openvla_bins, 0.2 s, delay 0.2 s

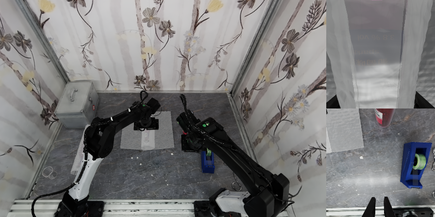R 124 175 759, 0 42 91, 100 2 -1, 14. L -96 119 1010, -1 46 89, 100 -3 2, 93. Camera 883, 1 -63 -77

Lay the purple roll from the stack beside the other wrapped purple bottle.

128 128 128 128 128 128 38 128 128 128 128 128 128 254
